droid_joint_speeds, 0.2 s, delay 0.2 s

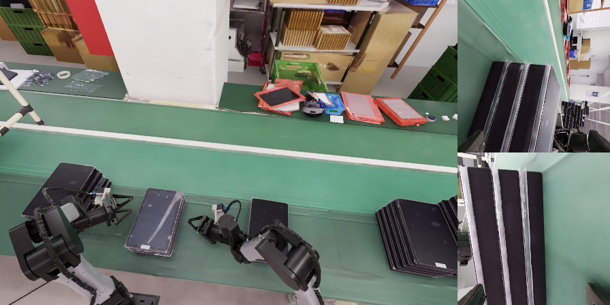R joints 51 123 51 50 -19 75, 283 123 45, 31 88 -35, 1 -37 -93, 88. L joints 44 104 54 -41 71 7, 315 394 105, 66 -68 -33, 16 -30 94, 90. Camera -42 -14 890, 66 4 -75, 10 -99 3

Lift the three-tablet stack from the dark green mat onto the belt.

[0.06, 0.02, 0.03, 0.06, 0.09, 0.04, 0.04, 0.04, 0.06, -0.08, 0.03, 0.02, 0.02, 0.03]
